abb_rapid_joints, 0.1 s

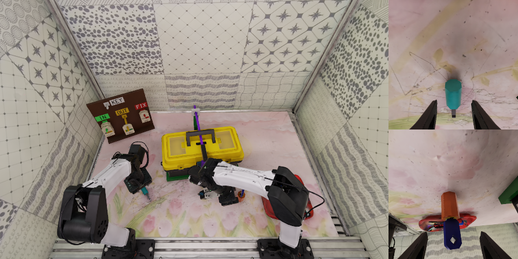R joints 58 108 80 -84 23 -33, 192 -117 95, 14 -49 -86, 99 11 10, 67. L joints -5 86 50 -53 -1 -42, 237 282 46, 2 0 -100, 59 -81 1, 44. Camera -107 29 895, 62 2 -78, 0 -100 -2
T_ROB_R: MoveAbsJ [58.2,107.8,80.2,-83.6,23.3,-32.5], vmax, fine, tool0;
T_ROB_R: g_MoveTo 66.7;
T_ROB_L: MoveAbsJ [-5.2,85.6,50.0,-53.0,-1.2,-41.6], vmax, fine, tool0;
T_ROB_L: g_MoveTo 43.9;

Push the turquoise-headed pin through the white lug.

T_ROB_R: MoveAbsJ [58.2,107.8,80.2,-83.6,23.3,-32.7], vmax, fine, tool0;
T_ROB_R: g_MoveTo 65.7;
T_ROB_L: MoveAbsJ [-5.6,86.9,47.1,-49.0,-1.2,-42.9], vmax, fine, tool0;
T_ROB_L: g_MoveTo 43.5;
